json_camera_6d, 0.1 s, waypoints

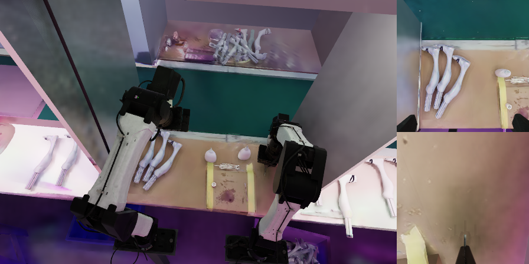R 272 133 974, -3 58 82, 97 22 -12, 1. L -94 -32 746, 2 10 99, 100 8 -3, 95. Camera 902, 3 -57 -82
{"right": {"position": [0.272, 0.133, 0.974], "rotation": [0.252, -0.785, 0.566, 0.967, 0.224, -0.120], "gripper": 0.001}, "left": {"position": [-0.094, -0.032, 0.746], "rotation": [0.083, -0.991, 0.101, 0.996, 0.080, -0.030], "gripper": 0.095}}

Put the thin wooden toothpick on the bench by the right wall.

{"right": {"position": [0.273, 0.141, 0.987], "rotation": [0.253, -0.786, 0.565, 0.967, 0.225, -0.120], "gripper": 0.000}, "left": {"position": [-0.094, -0.032, 0.746], "rotation": [0.083, -0.991, 0.101, 0.996, 0.080, -0.030], "gripper": 0.095}}
